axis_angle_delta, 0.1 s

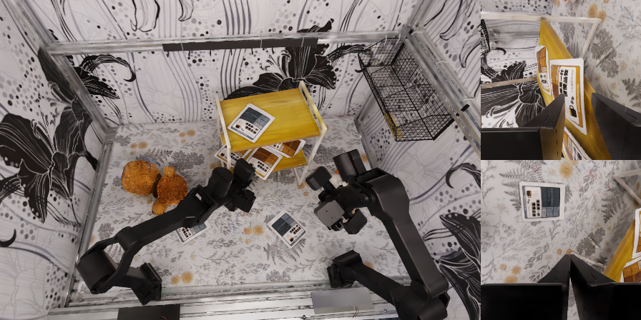R 168 -226 252, 29 24 -93, 72 58 37, 0. L 292 -35 193, 59 -68 -44, -29 32 -90, 24. Camera -117 23 971, 52 -3 -85, -6 -100 0

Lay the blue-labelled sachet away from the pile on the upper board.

right position: 0.0 0.0 0.0; rotation: -0.18 -0.39 -0.90 0.1
left position: -1.6 2.5 -4.2; rotation: 0.83 0.52 0.21 8.6
